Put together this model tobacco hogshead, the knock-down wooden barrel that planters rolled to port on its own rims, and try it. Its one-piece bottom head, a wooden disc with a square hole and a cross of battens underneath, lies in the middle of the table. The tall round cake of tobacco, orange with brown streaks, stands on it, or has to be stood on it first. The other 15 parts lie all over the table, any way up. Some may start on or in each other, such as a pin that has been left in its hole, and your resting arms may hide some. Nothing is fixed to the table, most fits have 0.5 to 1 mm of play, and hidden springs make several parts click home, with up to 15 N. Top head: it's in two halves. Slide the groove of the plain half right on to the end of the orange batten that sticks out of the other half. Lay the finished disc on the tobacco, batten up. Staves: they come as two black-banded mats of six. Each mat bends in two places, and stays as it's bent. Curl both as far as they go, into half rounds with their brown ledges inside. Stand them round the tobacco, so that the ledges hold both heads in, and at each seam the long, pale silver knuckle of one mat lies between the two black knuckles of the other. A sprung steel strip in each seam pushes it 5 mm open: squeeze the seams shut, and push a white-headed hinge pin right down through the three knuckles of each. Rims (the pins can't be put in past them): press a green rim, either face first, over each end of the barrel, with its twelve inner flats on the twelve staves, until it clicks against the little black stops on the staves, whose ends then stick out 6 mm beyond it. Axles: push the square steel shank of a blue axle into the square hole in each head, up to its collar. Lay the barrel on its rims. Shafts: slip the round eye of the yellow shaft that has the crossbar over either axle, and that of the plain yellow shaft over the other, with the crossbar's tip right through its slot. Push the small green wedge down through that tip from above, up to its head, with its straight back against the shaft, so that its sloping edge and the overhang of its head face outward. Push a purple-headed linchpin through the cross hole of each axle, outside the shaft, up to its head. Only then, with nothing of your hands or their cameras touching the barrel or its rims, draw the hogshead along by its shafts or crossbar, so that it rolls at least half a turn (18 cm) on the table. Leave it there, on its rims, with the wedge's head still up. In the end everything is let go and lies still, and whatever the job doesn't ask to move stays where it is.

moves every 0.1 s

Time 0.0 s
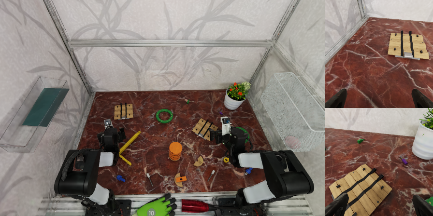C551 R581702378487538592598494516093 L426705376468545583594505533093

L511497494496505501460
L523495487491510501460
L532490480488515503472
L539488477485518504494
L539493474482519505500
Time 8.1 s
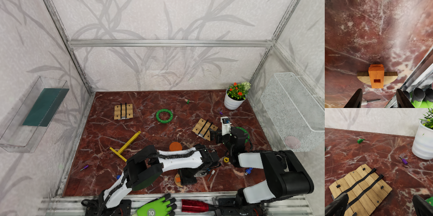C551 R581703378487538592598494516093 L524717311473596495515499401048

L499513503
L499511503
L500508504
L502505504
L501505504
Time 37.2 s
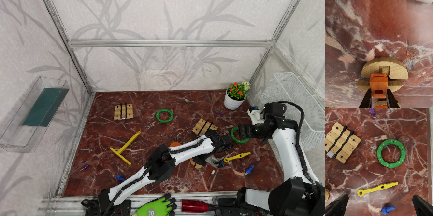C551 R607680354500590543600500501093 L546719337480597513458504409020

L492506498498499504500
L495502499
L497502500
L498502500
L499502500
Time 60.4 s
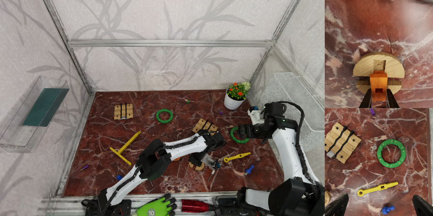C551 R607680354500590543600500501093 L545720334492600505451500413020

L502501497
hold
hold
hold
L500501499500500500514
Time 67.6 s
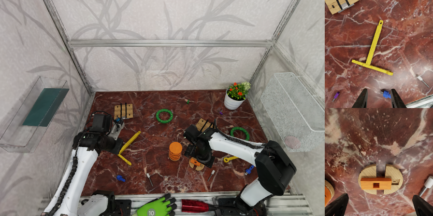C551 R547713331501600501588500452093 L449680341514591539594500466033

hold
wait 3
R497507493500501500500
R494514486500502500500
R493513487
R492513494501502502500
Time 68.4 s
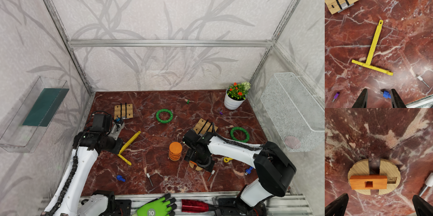C551 R548717327502600500588498452093 L449680341514591539594500465033

R493514501502503503500
R494512502502502502500
R497509505
R498507509501502501500
R501506511
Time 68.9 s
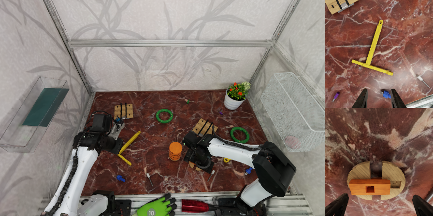C551 R547719328500600502587501451093 L449680341514591539594500465033

R503506511
R503506510
R502505509
R501504510
R501503510
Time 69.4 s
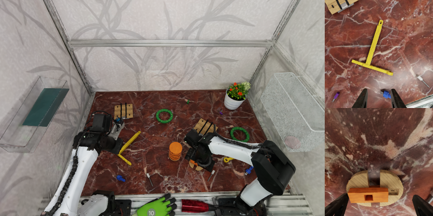C551 R549720330501600501586500449093 L449680341514591539594500465033

R499505509
R497506508
R497505507
R497505507
R497505507
R497505506
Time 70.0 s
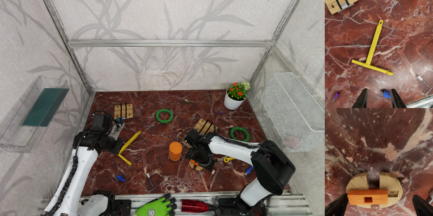C551 R549720330501600501586500450093 L449680341514591539594500465033

R497505507
R497505506
R497505506
R497505506
R497505506500500500460
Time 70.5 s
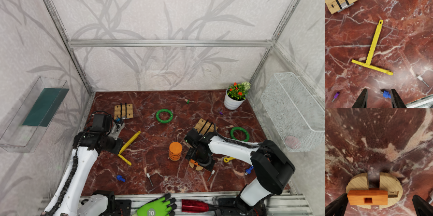C551 R549720330500600502587501450084 L449680341514591539594500465033

R497505506500500500460
R500505503499500499460
R502505501499500499460
R502505501499500499460
R502505501499500499460
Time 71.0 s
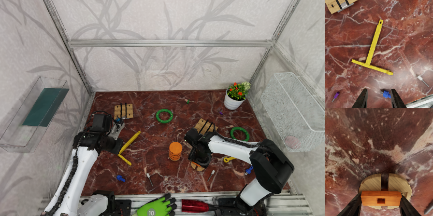C551 R548720331499600502587502450052 L449680341514591539594500465033

R502504501499500499460
R502504501
R502504501
R502504501
R502504501
R502504501
R502504501
R502504501
R502504501
R502504501
R502504501
R502504501
R502504501
R502504501
R502504501
R502504501
R502504501
R502504501
R502504501500500498514
R502504501
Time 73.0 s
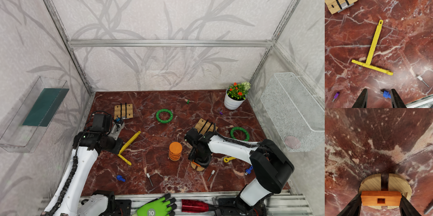C551 R548720332499600502587502450058 L449680341514591539594500465033

R502504501
R503504499499500498491
R503503499499500498490
R502503499499500499494
R502504499
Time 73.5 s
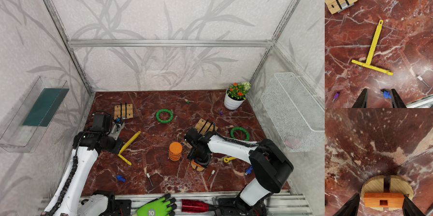C551 R548721332499600502587502450059 L449680341514591539594500465033

R502504499
R503503498
R503496498499500498506
R503488498
R502481499
R502475499
R501478501501500500538
R500482501501500501538
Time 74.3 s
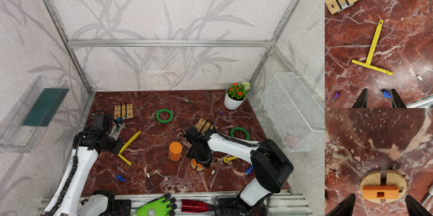C551 R548718331501600500587499450082 L449680341514591539594500465033

R500486501502500501521
R499487502
R497487504503500502500
R497487504503500502500
R497489504503500502500
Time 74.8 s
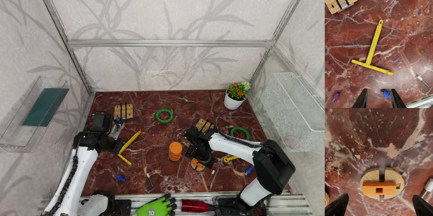C551 R549715331501600500587500450093 L449680341514591539594500465033

R499493502
R500498500
hold
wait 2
R505506505
R511511509
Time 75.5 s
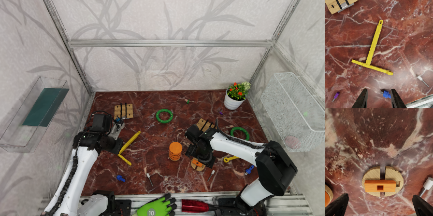C551 R549714332500600501586501449093 L449680341514591539594500465033

R511511509
R508516505
R505520500
R503521496
R501521494
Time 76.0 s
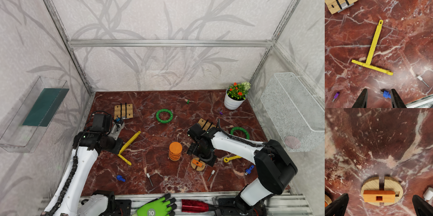C551 R551717335499600503586502449093 L449680341514591539594500465033

R499517491
R498515489
R499513490
R498511489
R497510489
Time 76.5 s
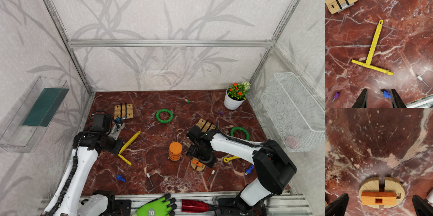C551 R550718333499600503587502450093 L449680341514591539594500465033

R498509489
R500511491
R502512493
R502512493
R502511494
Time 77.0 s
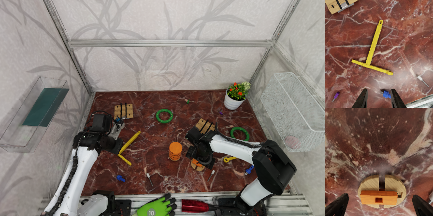C551 R550719332499600503587502450093 L449680341514591539594500465033

R502510494
R502510494
R502510493
R502509493
R502508494
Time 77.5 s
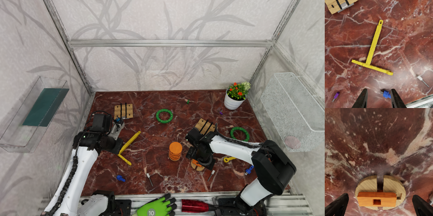C551 R550720331500600502586501450093 L449680341514591539594500465033

R501505497
R500503499
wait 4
R500501499
R500502499
hold
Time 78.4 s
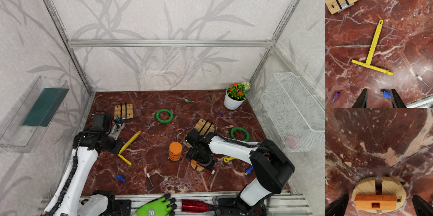C551 R550721331500600501586500450093 L449680341514591539594500465033

hold
hold
hold
R500500500500500500460
R500500500500500500460
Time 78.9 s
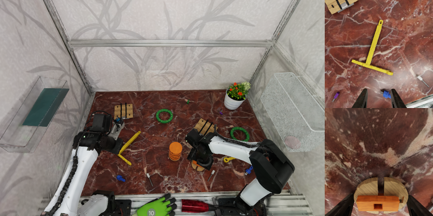C551 R550722331500600502586500450070 L449680341514591539594500465033

R500500500500500500460
R500500500500500500460
R500500500500500500460
R500500500500500500460
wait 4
R500486500500498500490
R499472500500497500490
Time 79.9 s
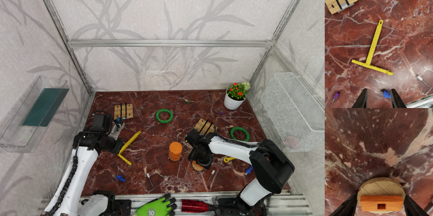C551 R550721330501600501586500450066 L449680341514591539594500465033

R496452502500491500490
R491433505502486502490
R488425506502483502490
R489425502500481500490
R482435502498480498490
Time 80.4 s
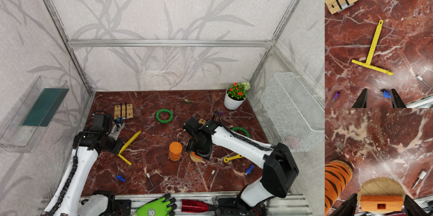C551 R544698335497600505593505463066 L449680341514591539594500465033

R474444504498479497490
R469466507497481496490
R468482508497483496490
R470490509497485496490
R471491511498486498490
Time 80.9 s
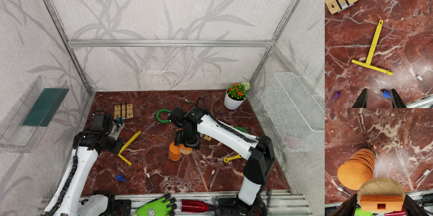C551 R529688340499600502598501482066 L449680341514591539594500465033

R472489511500487499490
R477489510500488500490
R481490507500490500490
R489492504500492500490
R496498501500494500490
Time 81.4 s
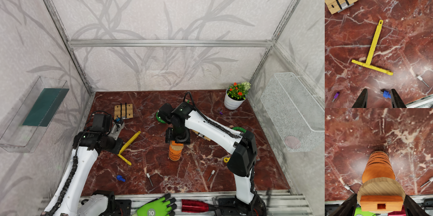C551 R520688344500600502600501493066 L449680341514591539594500465033

R499501500500495500490
R499504501501496500490
R499506501501496500490
R499508501501496500490
R497507502501496501490
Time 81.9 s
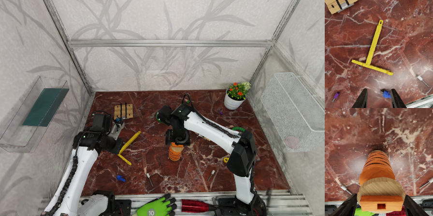C551 R520690343501600501600499495066 L449680341514591539594500465033

R497506503501496501490
R497503503502496502490
R498501503502497502490
R498500502501497501490
R498497502501497501490
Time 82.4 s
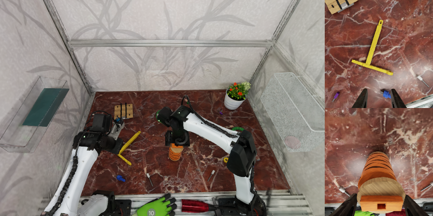C551 R520693343501600501600499497066 L449680341514591539594500465033

R498496502501497501490
R498496502501498501490
R498496502
R498496502
R498496502
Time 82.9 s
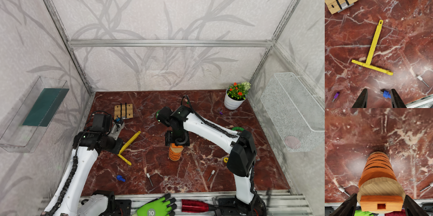C551 R519693343501600501600499498066 L449680341514591539594500465033

R498496502
R499498501
hold
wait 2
R500504499500499500490
R498508499499498499490
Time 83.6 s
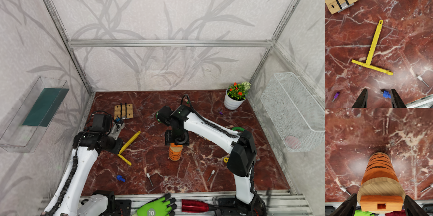C551 R519692344499600502600501499066 L449680341514591539594500465033

R499511499
R500513499
R500512499
R501510498
R502509498
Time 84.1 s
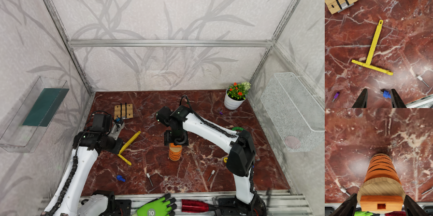C551 R518693344499600502600501500066 L449680341514591539594500465033

R502508497
R503508497499499498514
R503508497498499498512
R502506498499500498511
R501503499
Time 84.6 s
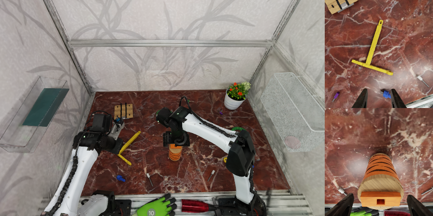C551 R518695344500600501600500501077 L449680341514591539594500465033

R501502499
hold
R501488501
R502475501502502500500
R510465508507508499500
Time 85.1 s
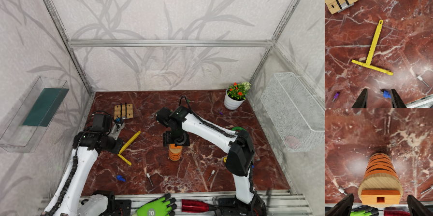C551 R518693344501600502600499501077 L449680341514591539594500465033

R520459513512513498500
R534469518514516496500
R542475522517518497500
R539480520515515498500
R540485523515516498500
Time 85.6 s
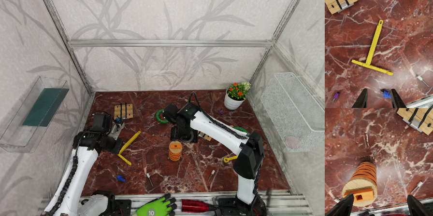C551 R529687348509599514599493486077 L449680341514591539594500465033

R537488527517515499500
R532489524515514500500
R534491526517514500472
R534494528519515500472
R530496524517513500485
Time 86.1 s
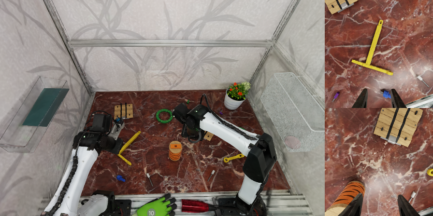C551 R543689355517595525595491471050 L449680341514591539594500465033

R527503525518514500500
R523510526520515500500
R520509522518514501500
R517511523519514501500
R513510525520514502500
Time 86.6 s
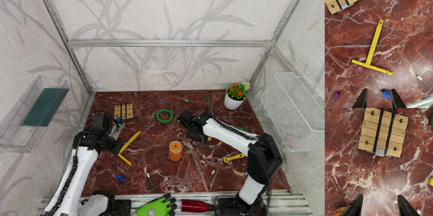C551 R551699359525591534590491458050 L449680341514591539594500465033

R512511523520514501500
R509502520516512502500
R507499521515510502500
R507500520513509502500
R510505517511509501500
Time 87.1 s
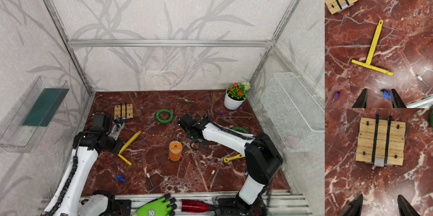C551 R553704363528586543586497449050 L449680341514591539594500465033

R510505515509508500500
R508504515508507500500
R508503514508507500500
R508503513508506500500
R509503512507506500500
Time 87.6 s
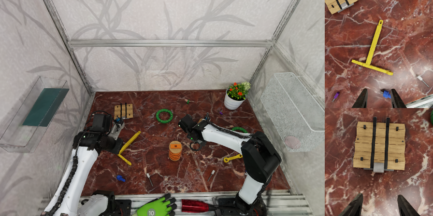C551 R555708365530584546584499446050 L449680341514591539594500465033

R508503512507506500500
R507500511506506500500
R506498509505505500500
R506496508505504500500
R506496507504504500500
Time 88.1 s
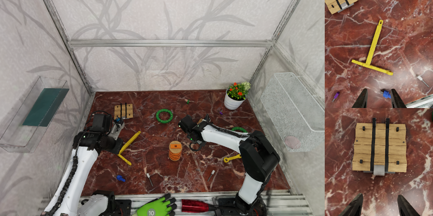C551 R555709366531583547583500445050 L449680341514591539594500465033

R507496507504504500500
R507496506504504499500
R505496505504503499500
R503497503503502500500
R501498502
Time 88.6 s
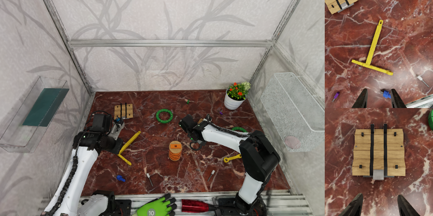C551 R557709367533581549581502442050 L449680341514591539594500465033

hold
hold
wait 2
R501509504
R502517507499501499500
R503523508
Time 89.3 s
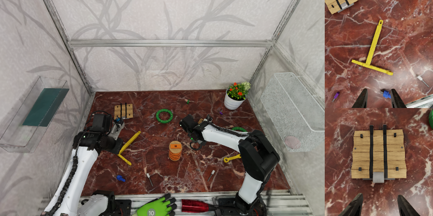C551 R557711369534581549580502440050 L449680341514591539594500465033

R502524508
R500516505
R500512506
R500511506
R502513506
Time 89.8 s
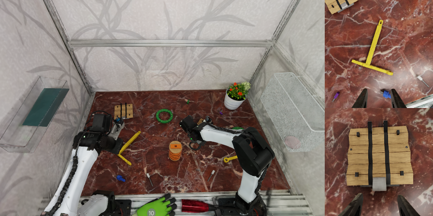C551 R558716371534580549579503439050 L449680341514591539594500465033

R503513504
R501510503
R500510503
R500511503
R501511503498498499500
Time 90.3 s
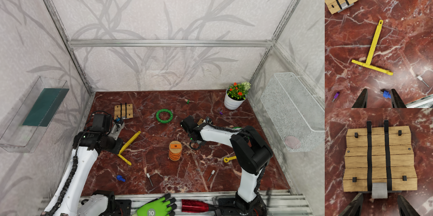C551 R559718373535580549579503439050 L449680341514591539594500465033

R501509501498498499500
R499507500498498499500
R499506499498498499500
R499506499498498499500
R499506499498498499460
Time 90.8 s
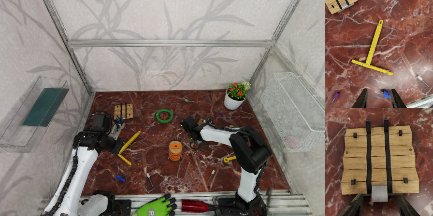C551 R560719373535580549579503439040 L449680341514591539594500465033

R499505499498498499460
R499503499498498499470
R499502498498498499478
R499503498498499500478
R499502498499499500478
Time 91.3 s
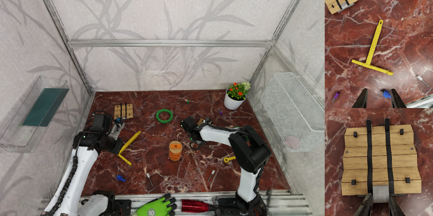C551 R560720373535580549580502440023 L449680341514591539594500465033

R498502498
R499502498
R499502498
R499502499
R499502499
R499502499
R499502499
R499502499
R500502499
R500502499
R500502499
R498490498498497502490 L511494505497499496500
R497478497498495503490 L521489509493499492500
R493467494497488507490 L532482515489497487500
R489457491496483511490 L539480514487497484500
R490460494499486511490 L530486507488497487500
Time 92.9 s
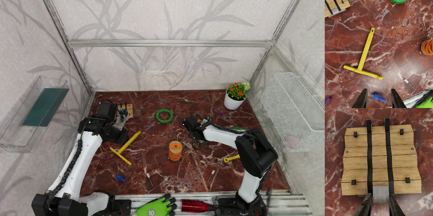C551 R558715371525584547586502450023 L457675348523592532594488468033

R489458495501486512490 L531486504487496486500
R487460493501484512490 L533485503485496485500
R489465493501487510490 L529487503487497487500
R486461493502486512490 L532486504486497486500
R483460491501485513490 L534485503484497485500
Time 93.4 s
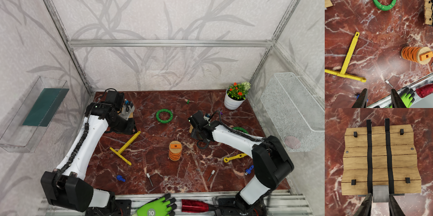C551 R553707366506589546594511467023 L468669353535591521592470475033

R486464493502488511490 L530486502487498487500
R483461492502487512490 L532486502485498486500
R481459491502485514490 L534485501483497485500
R483461494503488513490 L530486501486498487500
R481455494504487515490 L533486501485498486500
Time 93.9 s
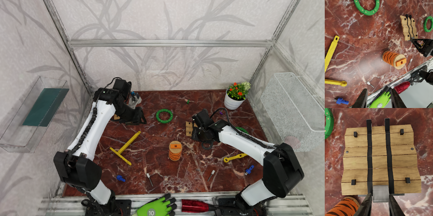C551 R548701360488591539597519483023 L479663358549587511587454483033

R478452493504485516490 L534484500483498485500
R480455497505488514490 L530485501485498487500
R478450497505486516490 L533486501484498486500
R476448495505484517490 L536486500481498485500
R480451496505487515490 L532487499485499487500
